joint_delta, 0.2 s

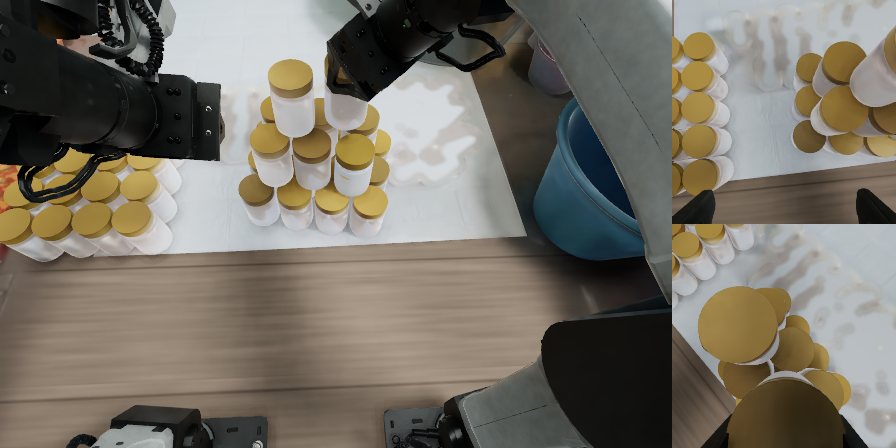R joints 12 99 107 -67 -20 -31, 394 -40 279, 41 43 -80, 74 -67 2, 54. L joints -6 72 80 -61 0 0, 317 149 272, 60 -5 -80, -10 -99 -1, 83. Camera 50 -3 550, 46 -4 -89, -4 -100 2

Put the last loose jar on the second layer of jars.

R512510468531512515489 L500500500500500500501
